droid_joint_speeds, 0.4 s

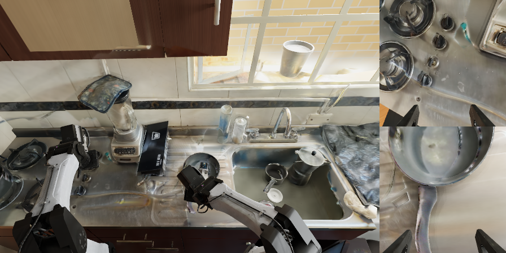R joints 43 79 50 -40 18 47, 252 -73 277, 45 2 -89, -11 -99 -8, 75. L joints 20 83 75 -53 -10 3, 324 390 381, 39 33 -86, 36 -91 -19, 60. Camera -116 -62 1043, 70 4 -71, 2 -100 -3

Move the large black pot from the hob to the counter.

[0.24, 0.05, 0.07, -0.05, 0.07, 0.14, 0.21, 0.74, 0.46, 0.45, 0.12, 0.25, 0.44, 0.42]
